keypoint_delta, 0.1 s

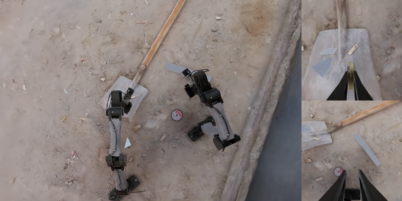R 207 1212 246, -30 87 39, 80 1 60, 30. L -147 1356 162, 20 92 33, 86 -1 -51, 14. Camera 1484, 0 99 13, 100 0 0

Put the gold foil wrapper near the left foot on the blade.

R500500500496499497504500503 L512525505497500496523502484
